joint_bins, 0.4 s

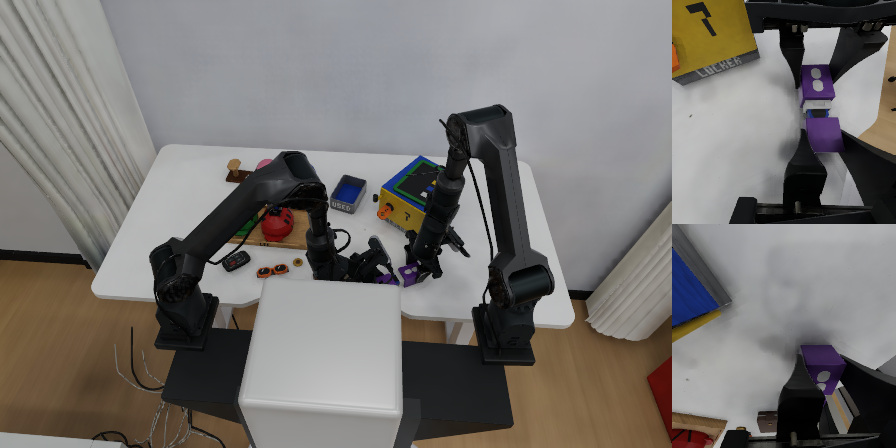R joints 20 132 -44 55 11 33, 230 -177 23, -8 15 -99, -91 -41 1, 42. L joints -61 146 -54 2 -40 1, 190 -95 21, 28 -64 -72, -92 -40 0, 40. Camera -478 -11 983, 67 3 -74, 5 -100 0

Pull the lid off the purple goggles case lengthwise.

128 128 128 128 128 128 0 128 127 135 127 122 128 0
